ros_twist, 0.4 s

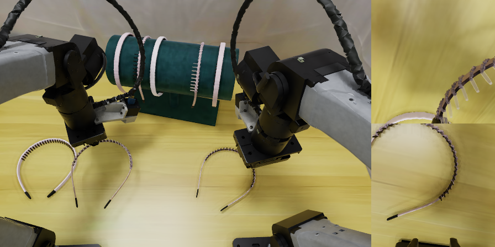R 159 -177 113, 1 0 -100, 21 -98 1, 26. L 238 160 73, -1 0 -100, -93 -37 1, 3. Camera -58 -21 592, 54 -4 -84, -4 -100 2

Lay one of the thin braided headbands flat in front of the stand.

right_twist: {linear: {x: 0.000, y: 0.000, z: 0.000}, angular: {x: 0.00, y: 0.00, z: 0.00}}
right_gripper: {position: 0.026}
left_twist: {linear: {x: 0.002, y: -0.006, z: 0.001}, angular: {x: 0.00, y: -0.01, z: -0.07}}
left_gripper: {position: 0.000}
